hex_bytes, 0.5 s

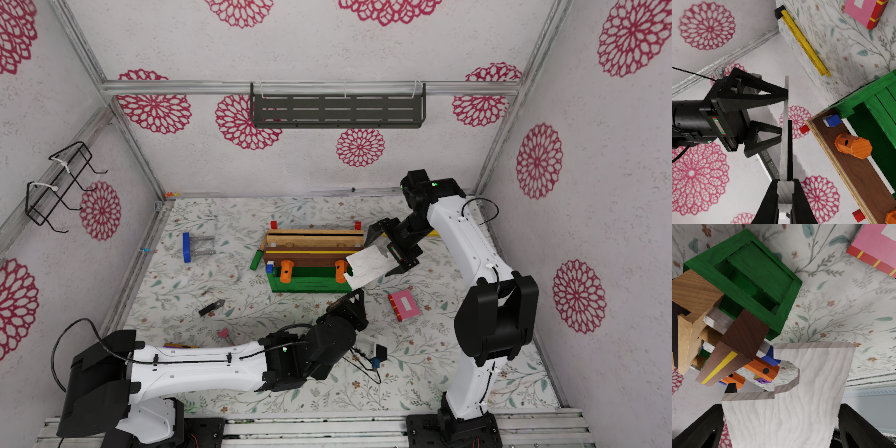R 99 673 454, -51 86 -1, 55 31 -77, 83. L 41 649 341, 44 27 85, -55 84 2, 10. Camera 881, -1 77 64, 100 1 0

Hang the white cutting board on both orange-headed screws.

89C73863789F88566B1857398097EB7A07B582DFFF
